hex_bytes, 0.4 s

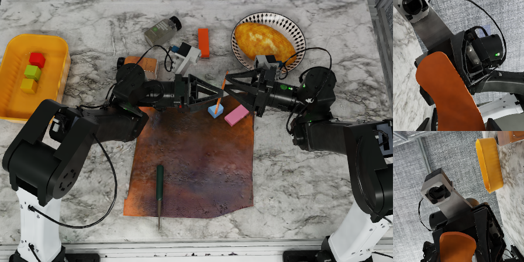R 85 692 378, -96 1 28, -7 96 -28, 28. L 56 691 346, 100 -6 -5, -7 -97 -22, 47. Camera 863, 1 93 36, 100 -2 0

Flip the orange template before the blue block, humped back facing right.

800800800800800800FFF800800800800800800F9D
